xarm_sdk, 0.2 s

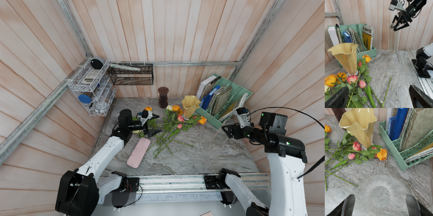R 230 -315 292, 70 16 -69, 20 -98 -2, 76. L 267 77 273, 14 -99 -9, -99 -14 1, 92. Camera -50 63 798, 64 -2 -77, -2 -100 0
right.set_servo_cartesian([229.9, -314.8, 292.3, -178.1, -46.1, 10.3])
right.set_gripper_position(700)
left.set_servo_cartesian([267.4, 77.4, 273.1, 173.9, -84.9, -75.9])
left.set_gripper_position(844)

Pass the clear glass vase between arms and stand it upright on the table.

right.set_servo_cartesian([233.1, -342.6, 287.8, -178.8, -48.7, 5.5])
right.set_gripper_position(537)
left.set_gripper_position(850)
